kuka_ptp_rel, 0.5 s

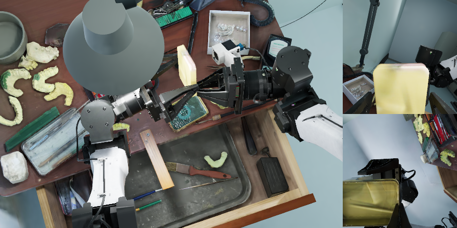R joints 6 115 61 48 -69 107, 439 -25 176, 26 96 -4, -39 7 -92, 1. L joints -9 127 76 70 73 -39, 465 -10 213, 12 -99 9, -93 -8 35, 81. Camera 189 109 1065, 24 -8 -97, -32 -95 0

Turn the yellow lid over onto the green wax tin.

R: GRIP(0.0)
L: PTP_REL {A1 0.06, A2 0.42, A3 0.50, A4 0.63, A5 0.41, A6 -0.62}
L: GRIP(67.6)
